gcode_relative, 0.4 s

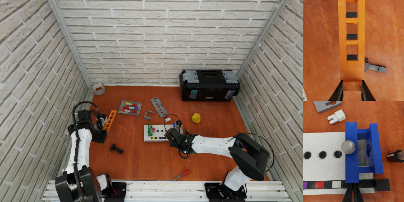R 277 -77 41, 61 0 -79, 0 -100 0, 3. L 239 351 121, 31 -9 -95, -20 -98 3, 26. Camera -118 80 895, 62 0 -78, 0 -100 1

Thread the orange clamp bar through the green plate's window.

T1 G91 G1 X0.0 Y0.0 Z0.0 A0.0 B0.0 C0.0 S2.4
T2 G91 G1 X0.2 Y-0.6 Z0.1 A-0.2 B0.3 C0.0 S0.0
